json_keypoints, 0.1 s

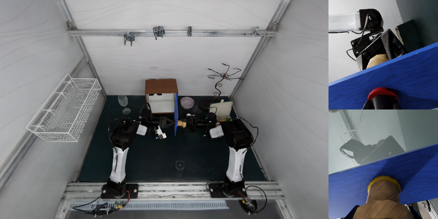R 367 -68 138, 4 100 0, -30 1 -95, 54. L 376 -3 136, -5 -100 0, 41 -2 -91, 23. Camera -130 65 883, 64 -1 -77, -1 -100 1
{"right": {"points": [362.5, -187.9, 138.1, 377.9, -68.5, 173.5, 355.5, -67.5, 103.4]}, "left": {"points": [382.1, 116.5, 136.5, 384.5, -3.8, 116.6, 366.6, -2.8, 156.1]}}

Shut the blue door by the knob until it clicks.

{"right": {"points": [363.4, -188.8, 136.4, 375.1, -69.2, 152.1, 361.9, -68.6, 120.9]}, "left": {"points": [382.1, 116.6, 136.4, 379.7, -3.4, 127.2, 371.4, -3.0, 145.5]}}
